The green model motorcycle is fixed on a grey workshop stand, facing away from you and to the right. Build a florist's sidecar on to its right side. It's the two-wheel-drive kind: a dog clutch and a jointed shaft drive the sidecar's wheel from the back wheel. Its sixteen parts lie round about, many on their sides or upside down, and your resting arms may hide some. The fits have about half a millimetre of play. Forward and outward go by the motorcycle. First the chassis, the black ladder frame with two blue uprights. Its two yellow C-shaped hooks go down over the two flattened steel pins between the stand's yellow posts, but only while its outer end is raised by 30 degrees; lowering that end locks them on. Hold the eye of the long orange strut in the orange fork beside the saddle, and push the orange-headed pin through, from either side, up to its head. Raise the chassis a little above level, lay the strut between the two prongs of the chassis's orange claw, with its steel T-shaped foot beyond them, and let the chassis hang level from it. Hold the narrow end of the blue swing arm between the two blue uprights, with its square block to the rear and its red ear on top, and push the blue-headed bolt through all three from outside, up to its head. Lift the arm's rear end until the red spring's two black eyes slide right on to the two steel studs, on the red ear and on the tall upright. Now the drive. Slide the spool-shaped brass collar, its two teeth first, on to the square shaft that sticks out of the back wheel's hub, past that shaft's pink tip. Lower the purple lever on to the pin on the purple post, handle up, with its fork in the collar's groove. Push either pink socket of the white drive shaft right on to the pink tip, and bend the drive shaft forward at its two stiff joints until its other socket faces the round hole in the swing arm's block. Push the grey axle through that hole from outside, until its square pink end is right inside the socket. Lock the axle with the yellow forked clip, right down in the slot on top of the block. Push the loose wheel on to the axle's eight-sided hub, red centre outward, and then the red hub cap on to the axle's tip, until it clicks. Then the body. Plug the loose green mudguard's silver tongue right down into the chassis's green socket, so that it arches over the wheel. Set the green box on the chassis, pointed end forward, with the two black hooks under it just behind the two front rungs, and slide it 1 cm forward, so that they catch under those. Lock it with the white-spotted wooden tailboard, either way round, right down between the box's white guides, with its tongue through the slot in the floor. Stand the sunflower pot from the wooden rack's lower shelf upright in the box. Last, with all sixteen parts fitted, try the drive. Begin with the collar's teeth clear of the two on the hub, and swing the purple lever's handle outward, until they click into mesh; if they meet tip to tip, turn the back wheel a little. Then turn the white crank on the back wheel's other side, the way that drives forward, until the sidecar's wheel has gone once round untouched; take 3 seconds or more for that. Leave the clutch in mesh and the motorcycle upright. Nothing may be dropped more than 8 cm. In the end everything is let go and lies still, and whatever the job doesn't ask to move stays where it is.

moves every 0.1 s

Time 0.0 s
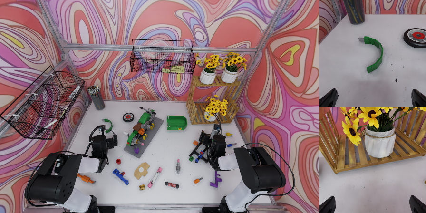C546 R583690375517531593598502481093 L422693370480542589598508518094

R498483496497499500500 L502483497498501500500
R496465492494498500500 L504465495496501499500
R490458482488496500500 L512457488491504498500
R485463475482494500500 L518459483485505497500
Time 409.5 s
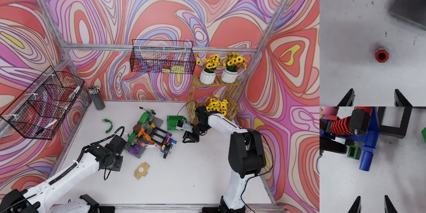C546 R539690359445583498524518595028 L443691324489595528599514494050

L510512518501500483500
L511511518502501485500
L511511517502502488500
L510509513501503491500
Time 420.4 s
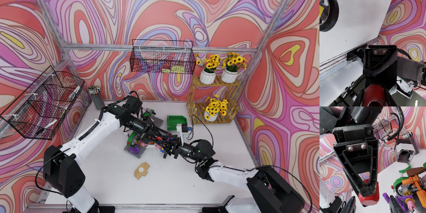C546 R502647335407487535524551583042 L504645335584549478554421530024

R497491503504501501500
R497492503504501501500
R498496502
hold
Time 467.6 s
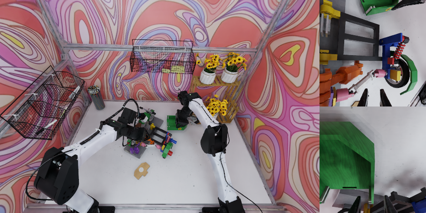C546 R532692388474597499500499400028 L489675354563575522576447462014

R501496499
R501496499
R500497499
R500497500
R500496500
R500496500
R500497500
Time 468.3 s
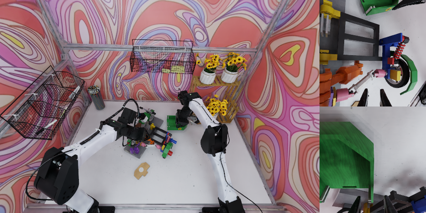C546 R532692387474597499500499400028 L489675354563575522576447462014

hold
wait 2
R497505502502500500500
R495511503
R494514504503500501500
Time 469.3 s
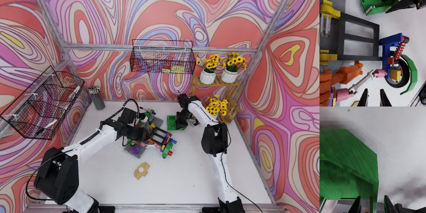C546 R532698388474597500500500400028 L489675354563575522576447462014

R494502501
R495504497500500500500
R495504496
R495501498
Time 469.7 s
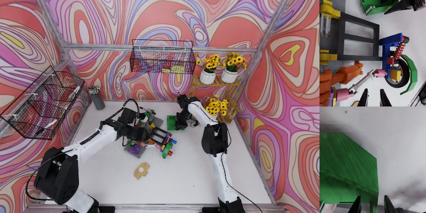C546 R532700388474597499499499400028 L489675354563575522576447462014

R494500498
R494498499
R494497499
R494497498
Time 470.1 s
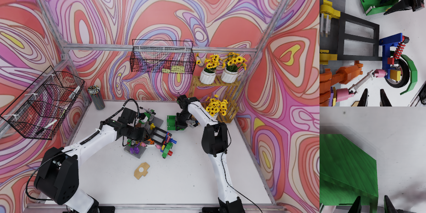C546 R532700388474597499499499400028 L489675354563575522576447462014

R494497498
R495497499
R496497500
R499498501
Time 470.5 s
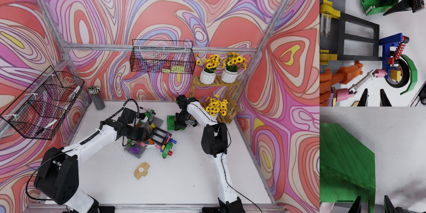C546 R530700388474597500500500400028 L489675354563575522576447462014

hold
R501500500500500500472
R501499500500500500472
R501499500500500500490
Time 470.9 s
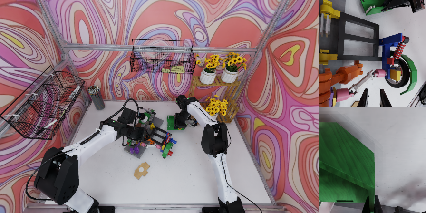C546 R530700388474596500500500400004 L489675354563575522576447462014

hold
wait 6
R501495500500500500525
R502491500500500501525
R501494501500500501518
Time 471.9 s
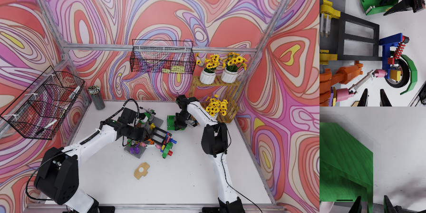C546 R530699387474597500500500400027 L489675354563575522576447462014

R499498501
R498504501
R499504501
R500504502
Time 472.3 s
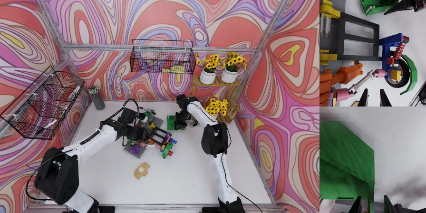C546 R530699388474596500500500400027 L489675354563575522576447462014

R500504501
R500504501
R500504501
R500504501
R500504501
R500504500
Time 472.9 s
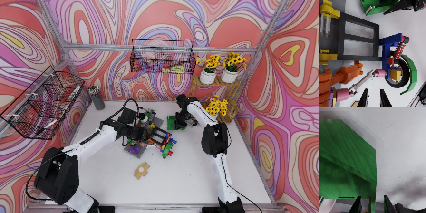C546 R530699388473596501500501400027 L489675354563575522576447462014

R500504500
R501504499
R501504499
R500503499
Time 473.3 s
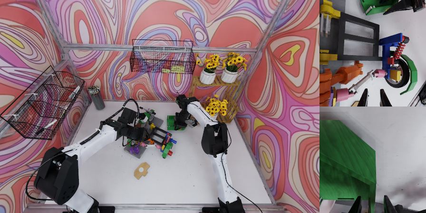C546 R530699388473596500500500400027 L489675354563575522576447462014

R500502500
hold
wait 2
R500501500500500499472
R500502500500500499472
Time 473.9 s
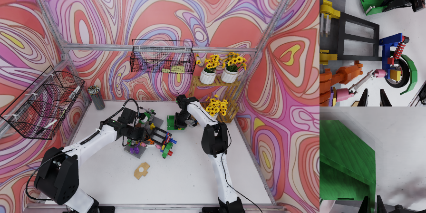C546 R530699388473596500500500400007 L489675354563575522576447462014

R500501500500500500490
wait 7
R501497498499500499497
R502494496
R502489497
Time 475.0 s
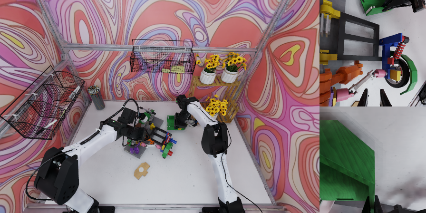C546 R530699387473596500500500400004 L489675354563575522576447462014

R501485500501499500497
R507479493502499501497
R513476485503499501497
R521473475503498501497
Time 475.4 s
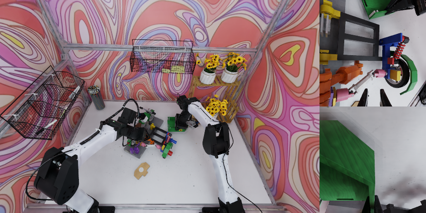C546 R532698383474597497500497400004 L489675354563575522576447462014

R525464475505497501497
R528465477506496502497
R529471478506494502497
R530481476505491501497
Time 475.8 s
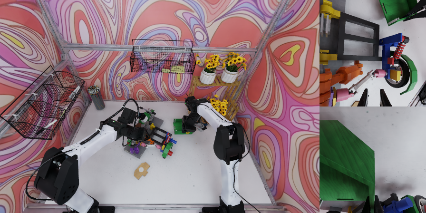C546 R542691373474597497502497400004 L489675354563575522576447462014

R530486475504488501497
R528490474504486501497
R526493472504486502497
R517498470504484502497
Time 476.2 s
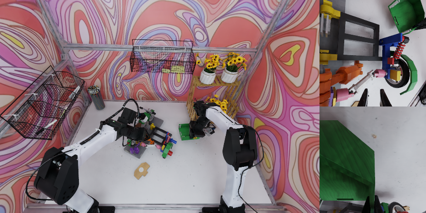C546 R550691365475597494510496401004 L489675354563575522576447462014

R509502470505483502497
R502500481505486502497
R492500488506490502497
R486499495507494502497
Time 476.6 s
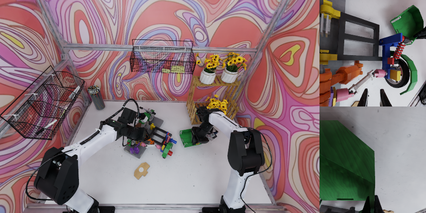C546 R553695355475596490522496403004 L489675354563575522576447462014

R482500494507496502497
R482498495507498502497
R487495499506500502497
R493496502505500502497
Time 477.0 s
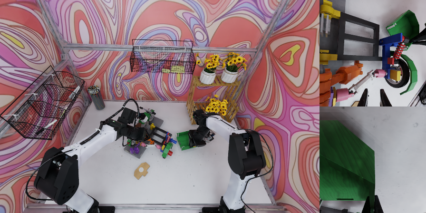C546 R549697353474596492525499403004 L489675354563575522576447462014

R495497502504500502497
R496498500503499501497
R497499498
R497499498501499501497
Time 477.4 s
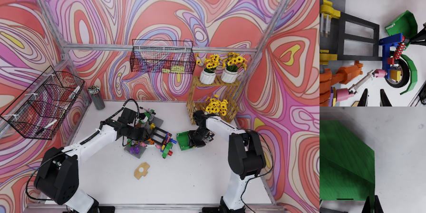C546 R549699353474596493525500403004 L489675354563575522576447462014

R498501497
R497500498
R497500498
R497500498
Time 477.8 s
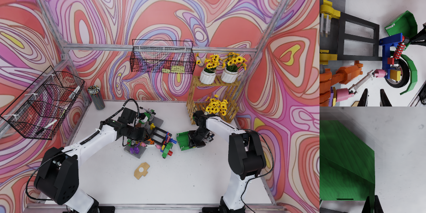C546 R549699353474596494525500403004 L489675354563575522576447462014

R497500498
R497500498
R497500498
R497500498
R497499498
R498499498
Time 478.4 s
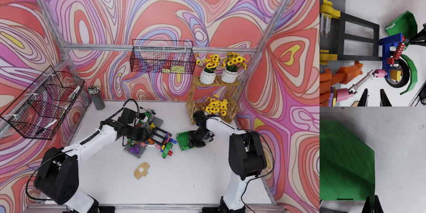C546 R549699353474596494525501403004 L489675354563575522576447462014

R498499498
R498499498
R498499498
R498499498
R499499499
R500499499
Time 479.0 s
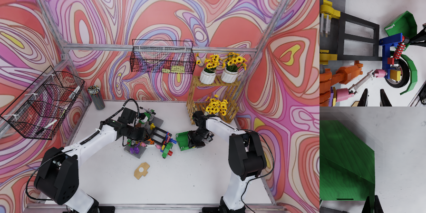C546 R548699353473596494526501403004 L489675354563575522576447462014

hold
hold
hold
R502500500
R502500500500500499523
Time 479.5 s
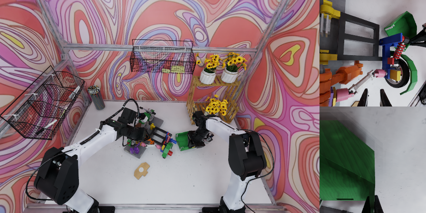C546 R548699352473596494526501403006 L489675354563575522576447462014

R502500500500500499523
R502500500500500499516
R502500500
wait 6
R504494498499500499500
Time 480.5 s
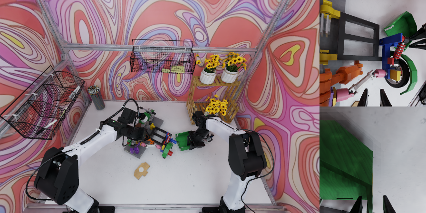C546 R548699352473596493526501403025 L489675354563575522576447462014

R506488496498500499500
R509480498
R510472504502499499500
R510472510506497498500
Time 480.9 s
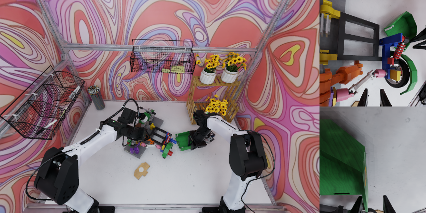C546 R549695351474596491527498404025 L489675354563575522576447462014

R510477512507494496500
R510485510507491494500
R510491509507489493500
R510494508507488492500
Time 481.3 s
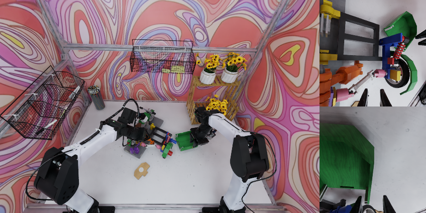C546 R552691352479597494535502406025 L489675354563575522576447462014

R510494508508487492500
R508493509509487492500
R507492509509486492500
R507492511510485491500
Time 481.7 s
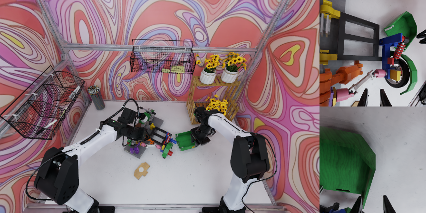C546 R555691353486599496546503411025 L489675354563575522576447462014

R508493512510484491500
R508494513510485491500
R507494513511486492500
R506494512510487492500
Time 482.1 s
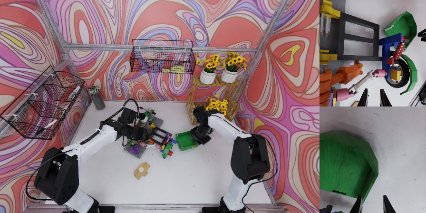C546 R557691354494600501558504419025 L489675354563575522576447462014

R506495511510487492500
R506497510509488493500
R506498509508488493500
R506497510508489493500
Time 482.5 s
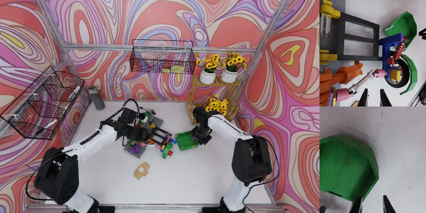C546 R558690355499600505568504426025 L489675354563575522576447462014

R505497510509489493500
R504497510509489493500
R504497510508489493500
R504497511508490494500
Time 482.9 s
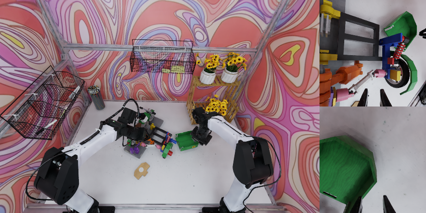C546 R560690355504599509575503434025 L489675354563575522576447462014

R504497511508490494500
R505497510508490494500
R504496511509490494500
R504497511509491494500
